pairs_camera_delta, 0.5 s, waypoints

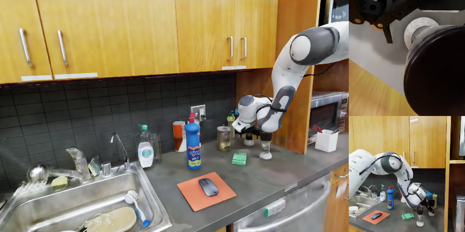R 473 137 1064, 35 63 70, -88 -3 47, 87. Camera 441, -8 -97 -21

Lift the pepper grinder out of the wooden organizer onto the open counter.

position x=+0 y=-1 z=+1 rotation rx=+0.1 ry=+0.1 rz=+0.0 grip=-40
